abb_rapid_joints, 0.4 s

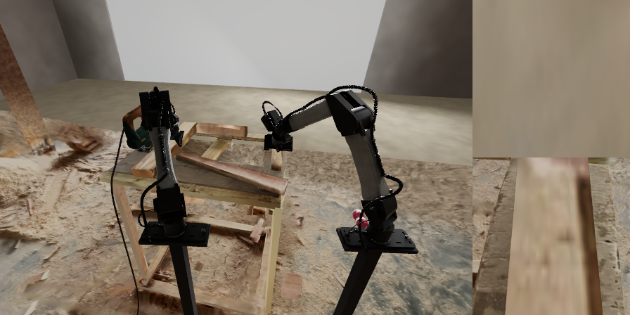R joints 39 122 86 -18 32 34, 463 -57 777, 72 -11 -68, -12 -99 3, 77. L joints 20 135 118 -57 10 28, 502 455 764, 30 -7 -95, -18 -98 1, 91. Camera -511 97 1292, 86 4 -51, 4 -100 0
T_ROB_R: MoveAbsJ [38.7,121.7,85.8,-17.8,32.3,33.9], vmax, fine, tool0;
T_ROB_R: g_MoveTo 76.5;
T_ROB_L: MoveAbsJ [19.5,134.7,117.7,-57.3,9.6,28.1], vmax, fine, tool0;
T_ROB_L: g_MoveTo 91.4;

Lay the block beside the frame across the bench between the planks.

T_ROB_R: g_MoveTo 54.5;
T_ROB_L: MoveAbsJ [19.6,134.9,118.1,-57.7,9.8,28.1], vmax, fine, tool0;
T_ROB_L: g_MoveTo 54.3;
